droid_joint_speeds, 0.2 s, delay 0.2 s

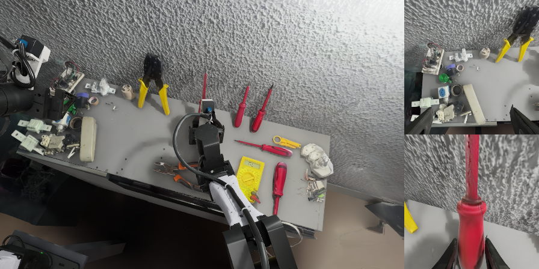R joints 35 137 84 28 10 9, 530 30 49, 83 38 -41, 38 -92 -8, 31. L joints 5 86 88 -55 1 6, 387 343 259, 60 4 -80, 0 -100 -5, 88. Camera 216 -70 750, 34 11 -93, 31 -95 0

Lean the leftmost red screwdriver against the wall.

[-0.01, 0.09, 0.09, -0.02, -0.01, 0.00, 1.00, 0.01, 0.01, 0.02, -0.04, -0.01, 0.01, 0.03]
